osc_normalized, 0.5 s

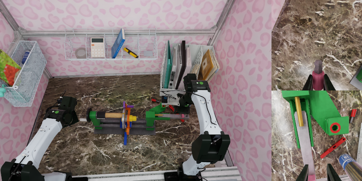R 313 -285 202, 9 24 -97, 98 -20 4, 31. L 303 317 153, 35 33 -87, 44 -88 -16, 17. Camera -88 -45 979, 57 -3 -82, -5 -100 0

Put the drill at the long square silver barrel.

[0.142, -0.049, 0.008, 0.198, -0.077, -0.281, 0.67, 0.011, -0.288, 0.222, 0.116, -0.020, -0.359, 1.00]
